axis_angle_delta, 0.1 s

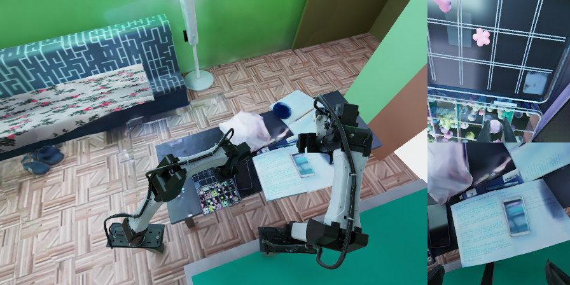R 277 -349 310, 47 1 -88, 2 -100 0, 92. L 247 -43 42, -4 4 -100, 48 -87 -6, 9. Camera -142 -20 993, 52 2 -85, 3 -100 -1

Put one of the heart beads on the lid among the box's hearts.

right position: 0.0 0.0 0.0
left position: -2.2 -1.3 2.6; rotation: -0.72 -0.54 -0.43 4.6; gripper: 0.0
